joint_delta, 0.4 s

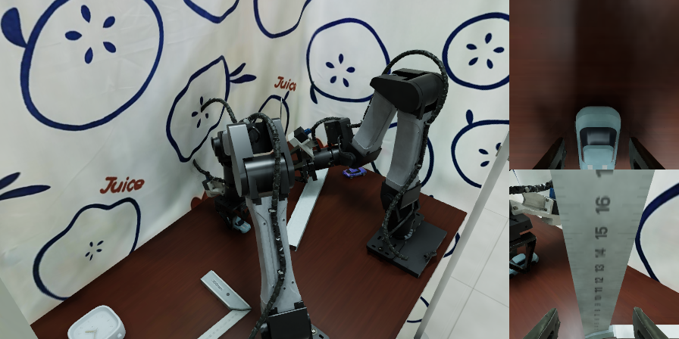R joints -15 95 18 48 -53 -25, 334 -180 82, 71 64 -29, 67 -74 3, 60. L joints -33 124 90 -58 0 -34, 333 11 18, -2 1 -100, 0 -100 -1, 53. Camera -190 532 743, 53 -60 -60, -75 -66 0

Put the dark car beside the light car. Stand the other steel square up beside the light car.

R400381512169463349501 L539406472435584429501
